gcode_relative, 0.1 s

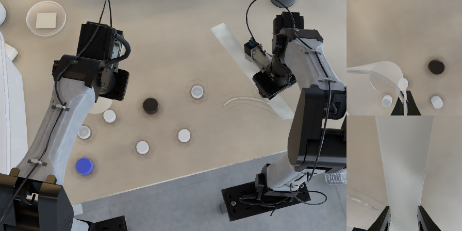R 254 -311 39, -4 1 -100, 33 -94 -3, 38. L 334 77 130, 26 -11 -96, -48 -88 -3, 5. Camera -13 14 978, 27 -7 -96, -25 -97 0

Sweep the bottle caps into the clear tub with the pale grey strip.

T1 G91 G1 X-0.7 Y14.7 Z-3.3 A0.1 B0.1 C2.4 S0.0
T2 G91 G1 X-25.4 Y-6.2 Z0.3 A0.0 B0.0 C-4.4 S0.0
